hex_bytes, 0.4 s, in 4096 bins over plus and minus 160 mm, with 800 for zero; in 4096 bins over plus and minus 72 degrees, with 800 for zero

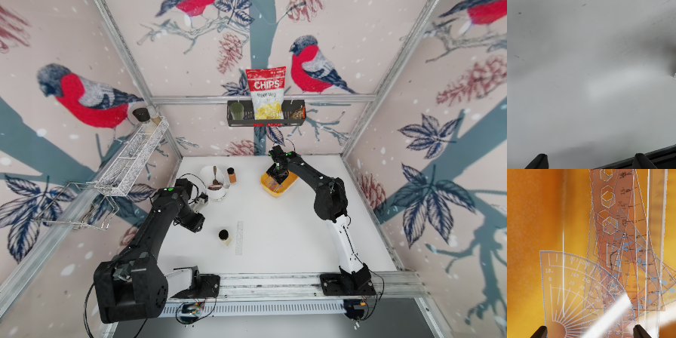R 114 731 552, -15 95 29, 72 30 -62, 56. L -262 671 255, 0 100 -1, 91 0 -41, 54. Camera 798, -1 76 65, 100 1 0

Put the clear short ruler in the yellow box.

8047FC7F18087FF8003B680080080080080080062E
